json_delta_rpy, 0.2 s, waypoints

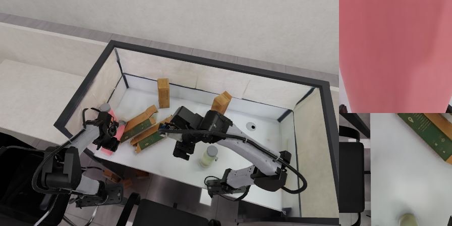R 138 -74 288, 13 35 -93, 94 -33 0, 91. L 246 290 42, 2 8 -100, -40 -91 -8, 82. Camera -118 -24 982, 50 -3 -86, -7 -100 -1

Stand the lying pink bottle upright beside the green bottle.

{"right": {"position": {"x": 3.6, "y": 6.9, "z": 24.0}, "rotation": {"roll": 6.2, "pitch": -0.7, "yaw": -2.0}, "grip": 1.00}, "left": {"position": {"x": -0.3, "y": -2.5, "z": -1.2}, "rotation": {"roll": 0.0, "pitch": 0.1, "yaw": -0.8}}}
